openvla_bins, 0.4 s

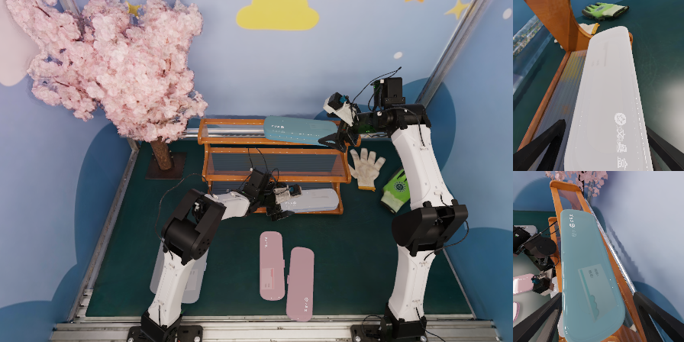R 209 -128 813, -72 -1 70, 37 -85 37, 92. L 115 105 990, 75 11 65, 16 92 -35, 91. Camera 877, 2 -63 -78

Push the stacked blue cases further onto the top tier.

132 124 131 131 126 133 255 127 127 129 130 130 128 254
